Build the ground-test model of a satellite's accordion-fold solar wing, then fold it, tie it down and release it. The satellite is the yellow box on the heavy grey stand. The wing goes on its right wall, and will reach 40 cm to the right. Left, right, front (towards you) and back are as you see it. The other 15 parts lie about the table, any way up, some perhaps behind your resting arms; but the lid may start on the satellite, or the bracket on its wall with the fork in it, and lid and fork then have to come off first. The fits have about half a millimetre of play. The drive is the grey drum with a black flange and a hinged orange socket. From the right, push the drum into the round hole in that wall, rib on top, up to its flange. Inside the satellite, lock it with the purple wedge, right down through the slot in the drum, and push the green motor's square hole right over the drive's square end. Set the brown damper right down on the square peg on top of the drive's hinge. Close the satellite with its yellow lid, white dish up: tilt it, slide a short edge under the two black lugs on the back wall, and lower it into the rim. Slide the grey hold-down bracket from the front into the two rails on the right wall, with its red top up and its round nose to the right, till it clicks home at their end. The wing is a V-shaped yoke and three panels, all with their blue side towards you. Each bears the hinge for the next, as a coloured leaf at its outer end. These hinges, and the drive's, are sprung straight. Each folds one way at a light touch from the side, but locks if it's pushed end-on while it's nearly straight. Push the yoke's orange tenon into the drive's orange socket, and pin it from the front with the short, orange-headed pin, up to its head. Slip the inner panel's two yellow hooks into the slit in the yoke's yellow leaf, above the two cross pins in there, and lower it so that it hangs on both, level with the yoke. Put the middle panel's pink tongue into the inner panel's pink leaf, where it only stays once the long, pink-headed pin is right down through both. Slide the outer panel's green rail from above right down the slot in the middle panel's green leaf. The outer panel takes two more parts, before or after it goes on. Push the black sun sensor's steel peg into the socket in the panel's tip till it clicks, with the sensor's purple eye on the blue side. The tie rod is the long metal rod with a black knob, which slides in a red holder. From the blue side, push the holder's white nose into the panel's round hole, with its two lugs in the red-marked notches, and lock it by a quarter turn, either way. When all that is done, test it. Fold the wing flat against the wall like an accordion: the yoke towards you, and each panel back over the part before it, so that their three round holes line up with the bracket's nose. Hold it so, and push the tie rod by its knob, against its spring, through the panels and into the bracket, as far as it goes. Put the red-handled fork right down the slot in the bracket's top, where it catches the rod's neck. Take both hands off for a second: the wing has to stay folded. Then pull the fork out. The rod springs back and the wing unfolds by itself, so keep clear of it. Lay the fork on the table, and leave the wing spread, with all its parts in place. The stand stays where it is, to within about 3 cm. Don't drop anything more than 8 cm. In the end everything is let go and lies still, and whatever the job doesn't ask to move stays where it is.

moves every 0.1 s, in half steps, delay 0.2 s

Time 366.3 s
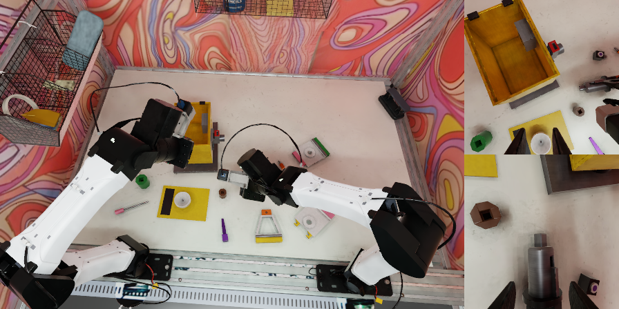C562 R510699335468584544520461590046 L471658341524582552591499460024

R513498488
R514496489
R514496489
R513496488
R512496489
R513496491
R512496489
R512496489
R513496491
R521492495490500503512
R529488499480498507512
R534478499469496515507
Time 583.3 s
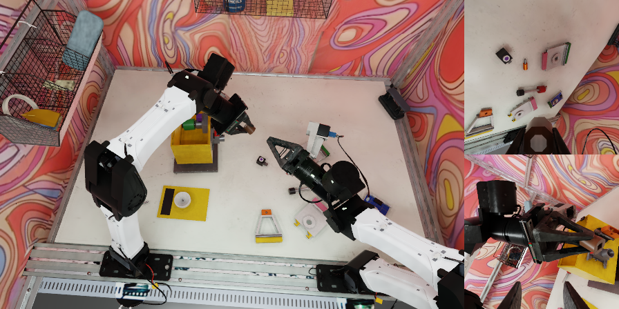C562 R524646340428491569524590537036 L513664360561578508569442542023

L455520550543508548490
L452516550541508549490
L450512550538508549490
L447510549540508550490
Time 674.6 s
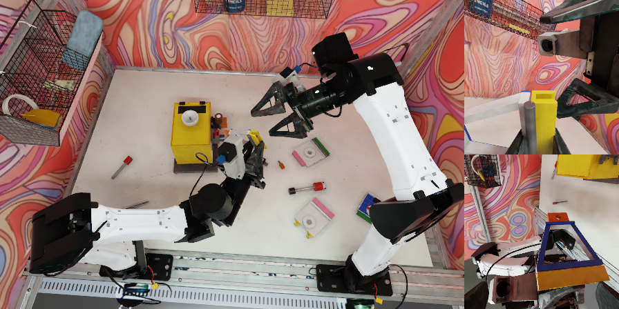C562 R517628337414551491551586503091 L516638334543485589582466455023

L477442517505490469490
L482446513504492472490
L486448508505496476490
L488450504506498478490
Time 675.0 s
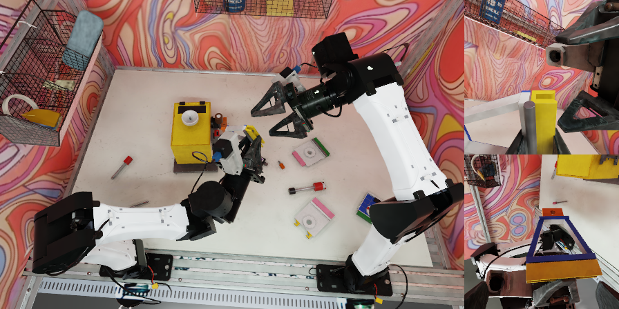C562 R517628337414551491551586503091 L514636336538483591582462458023

L490450503506500478490
L490452503505500479490
L492454503506500481490
L492454503504500482490
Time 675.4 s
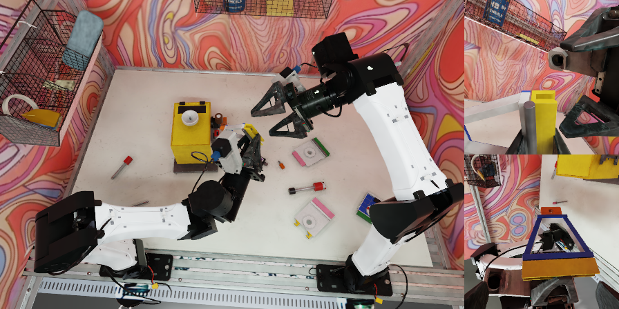C562 R517628337414551491551586503091 L514636337537482591582460459023

L492454503504500482490
L492454503504500482490
L491456502505500484490
L491458502505500484490
L492458503505500484490
L491458502505500484490
L491458502505500484490
L491458502505500484490
L491458502505500484490
L491458502505500484490
L492460503504500485490
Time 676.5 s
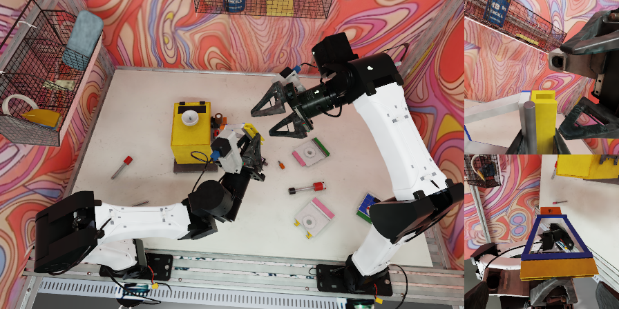C562 R517628337414551491551586503091 L514635337536481591582459459023

L493468500503500488490
L496480498502502493490
L496488498
L496488498
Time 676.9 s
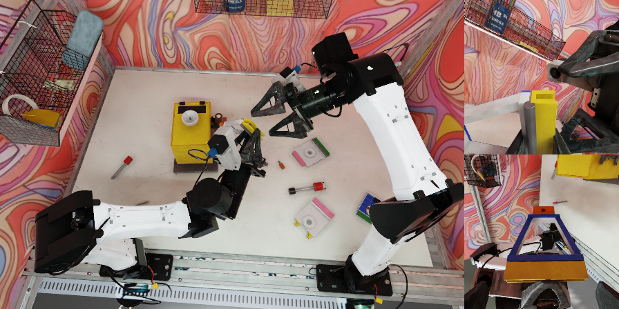C562 R517628337414551491551586503091 L513631338535478591580456459023

L496488498
L498488497
L498488497
L498488497
L498488497
L498488497
L498490497
L500492497
L502496499
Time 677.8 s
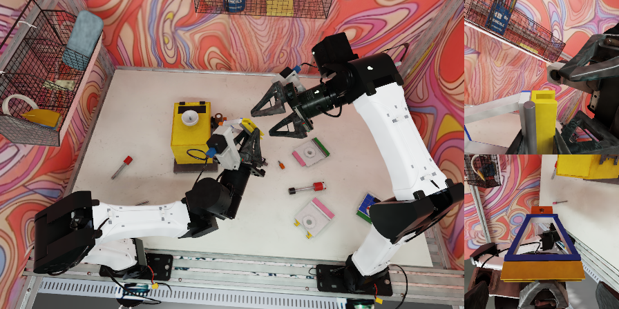C562 R517628337414551491551586503091 L513631338534478591579455459023

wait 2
R492502499
R483506497
R473510497
R466510498
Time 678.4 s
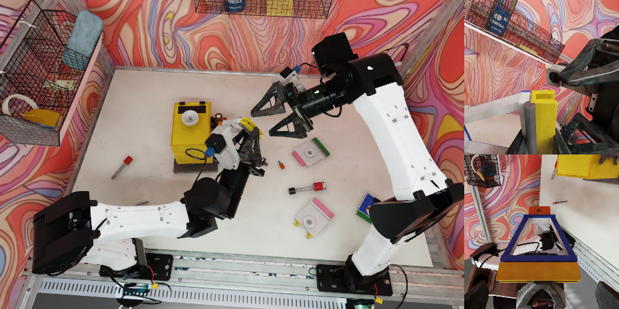C562 R517628337414551491551586502091 L513630337535477591579455459023

R477500499
R481496501507502500500
R486494501508502501500
R484496499507502500500
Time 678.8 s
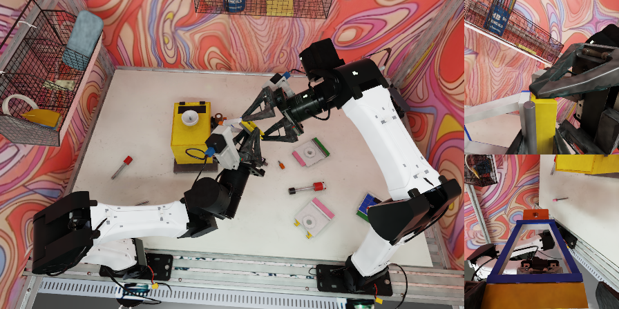C562 R512632337414550488551586500091 L513630337535477591579455458023

R485498496507502500500
R486496498507502500500
R490494497508502501500
R490492497510504500500
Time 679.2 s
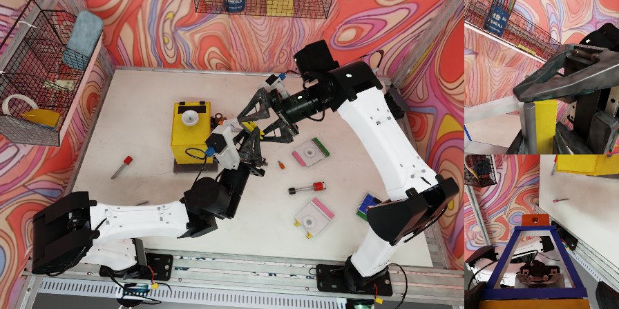C562 R510633337415550487551586500091 L513630337535477591579455458023

R490492497510504500500
R494488495509504498500
R498486497507502500500
R502484496508502501500
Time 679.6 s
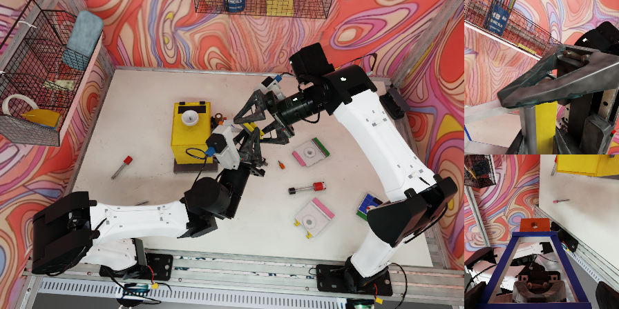C562 R508635337414550488551586500091 L513630337535477591579455458023

R502484496508502501500
R502484496508502501500
R502482496508502501500
R502484496508502501500
R502484496508502501500
R502484496508502501500
R502484496508502501500
R502484496507502500500
R502484496507502500500
R502486496507502500500
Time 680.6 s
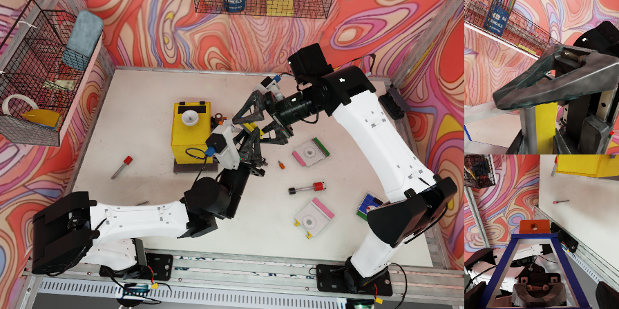C562 R507635337414550488551586501091 L513630337535477591579455458023

R502486496507502500500
R502486496507502500500
R502486496507502500500
R502486496507502500500
R502486496506502501500
R500490497
R500494500 L500504500
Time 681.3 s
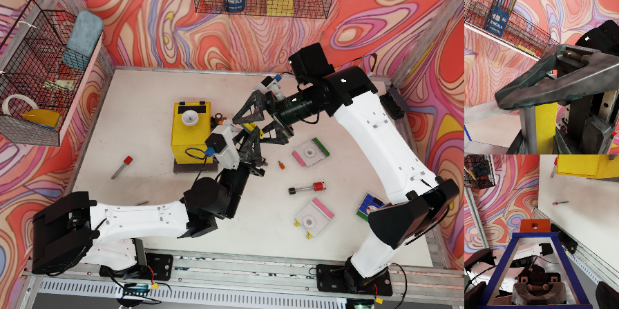C562 R507634337415551490551586502091 L513629337535477591578454458023

L500504500
L500504500
L500504500
L500504500
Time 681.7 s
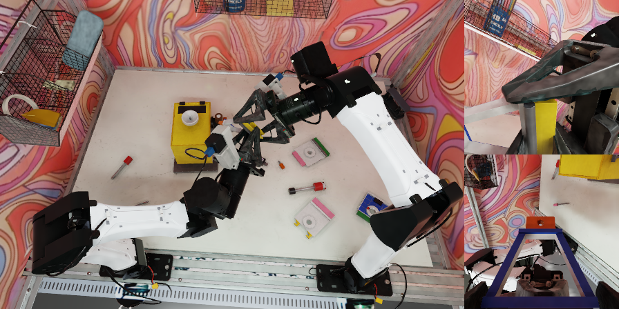C562 R508632337414551491551586503091 L513629337535477591578454458023

L500504500
L500504500
L500504500
hold
L500504500
hold
hold
hold
L500504500
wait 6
R500502500500500500460
R500502500500500500460
R500502500500500500460
R500502500500500500460
R500500500500500500460
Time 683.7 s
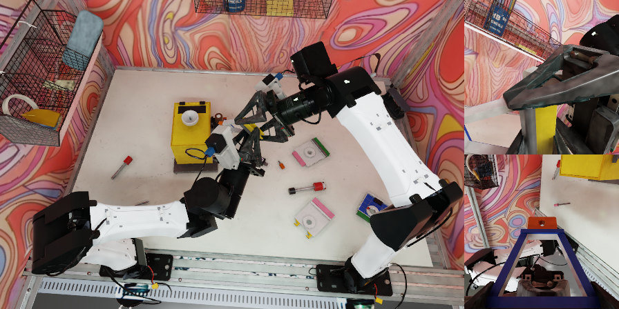C562 R508633337414551491550586503077 L513630337535477591579455458023

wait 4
L502498499502500499524
L502498499502500499524
L502498499502500499521
hold
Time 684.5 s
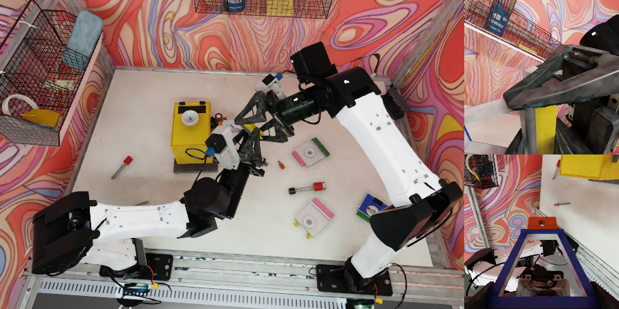C562 R507633337414550491550586503077 L513630337535477591579455458035

hold
hold
L503504500
L503506500
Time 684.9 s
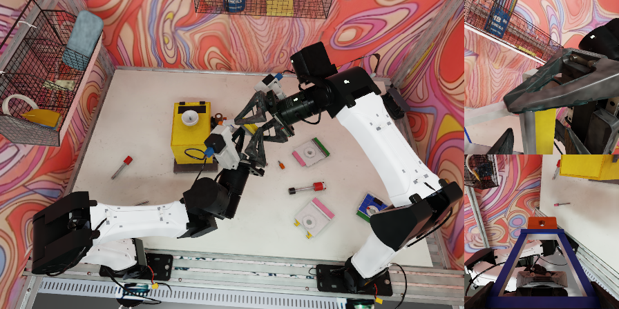C562 R507633337414550491550586503077 L513629337535476591579454458046

L503506500
L504506502
L504508502
L504508502
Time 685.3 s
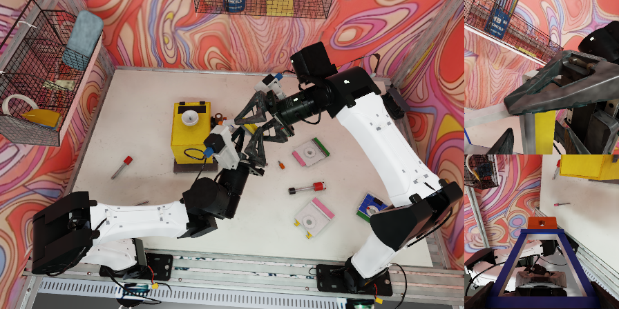C562 R507633337414550491550586503077 L512629337534476591578454458046

L506508501
L506508501
L506508501
L503506500
L503506500
L503506500
L503506500
R502500499 L501510487
R500500497 L499514471497502502500
L490512460
L483502453
L477480465
L476466478501496494500
R499504513511498502490 L483464490
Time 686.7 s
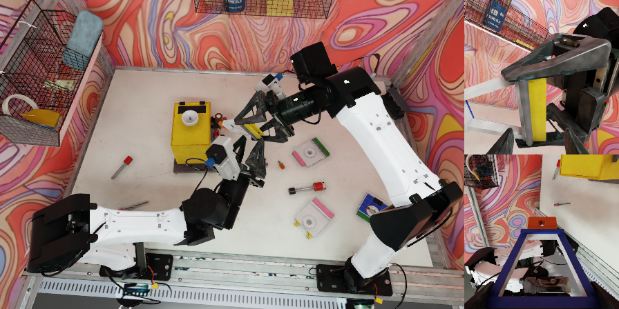C562 R507633337414550491550586503077 L513632331537478590579456457046

R500510527520496503490 L489466496
R498518544535492507490 L493472498
R494526559546488508490 L496476498
R491532569553486508490 L498482497
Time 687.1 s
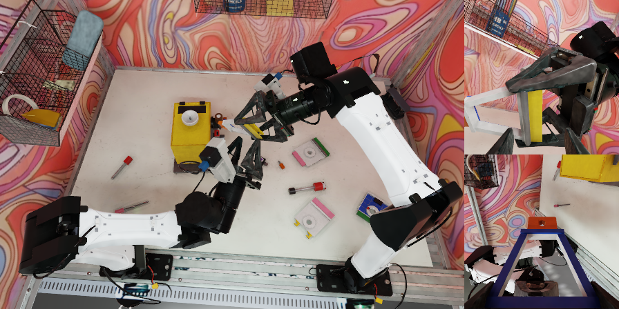C562 R507633337414550491550586506077 L511629330535477591579455458046

R493532578559486509490 L498482497
R494534579562486509490 L498482497
R494536579563486508490 L498482497
R495534578565486507490 L498482497
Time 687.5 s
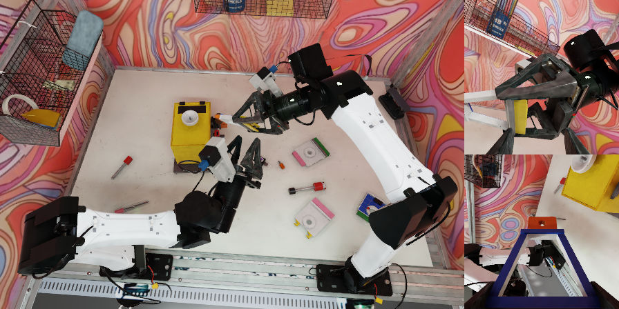C562 R506636344412548496545585528077 L510628330535477591579455458046

R497532580565486507490 L498482497
R500532577564488505490 L498482497
R501534576565488504490 L498482497
R502534573565488504490 L498482497
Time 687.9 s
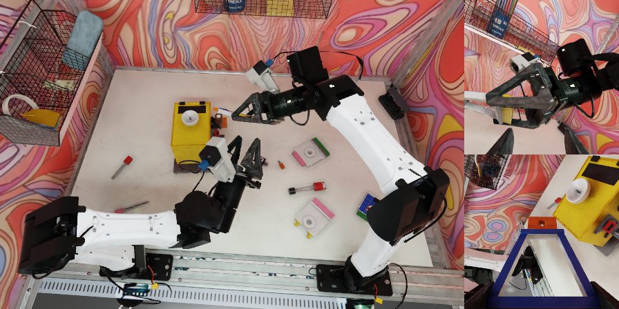C562 R505641352411545502540575552077 L510628330535477591579455458046

R503532572567488503490 L499490498
R505532571567490503490
R505530571566490501490
R505530568566490501490
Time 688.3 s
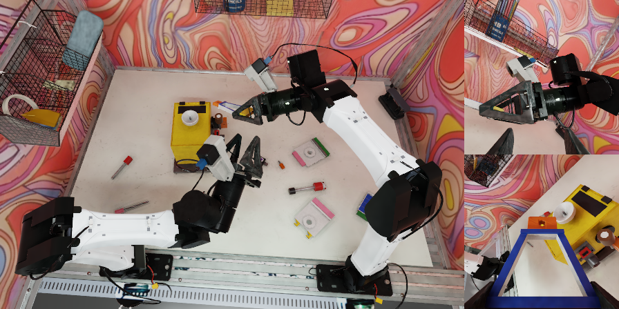C562 R505646360410543508534559573077 L510626329535476591578454458046

R507528567566490501490
R511532562566492499490
R511530562566492499490
R512528561566492499490
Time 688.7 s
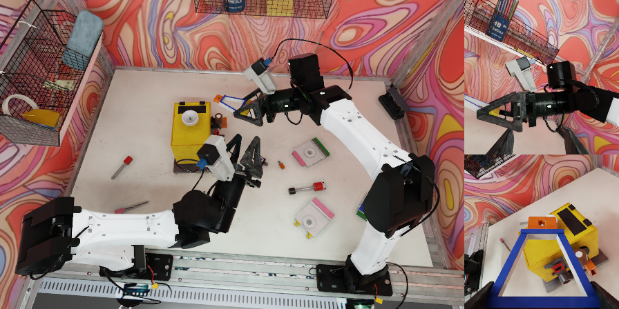C562 R505649367409539514530537588077 L510626329535477591578454458046

R514528559566494499490
R517530557565494497490
R518528554566494496490
R518526554566496496490
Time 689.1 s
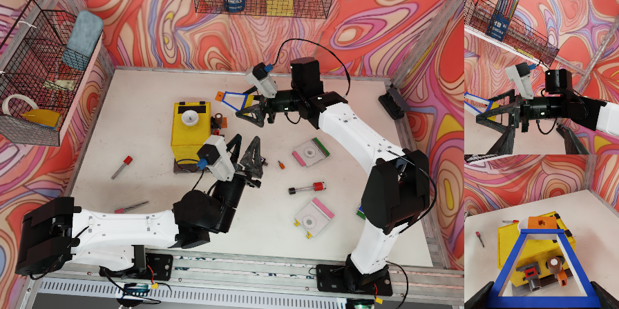C562 R506653373408535520525511596077 L510626329535477591578454458046

R518526551565496494490
R518526549565498494490
R520526547564498493490
R522526543564498493490
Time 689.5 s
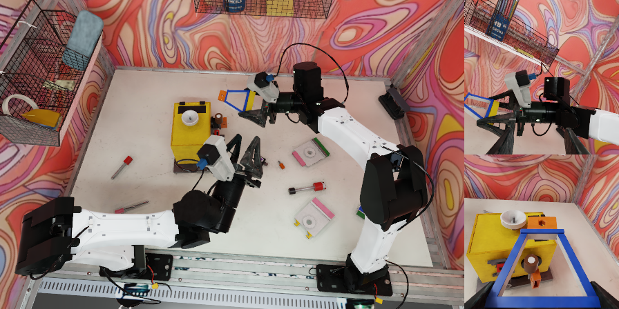C562 R508657378408530526521483596077 L510626329535477591578454458046

R525524544564498493490
R525524541566500491490
R526524538564500490490
R526528535564502490490
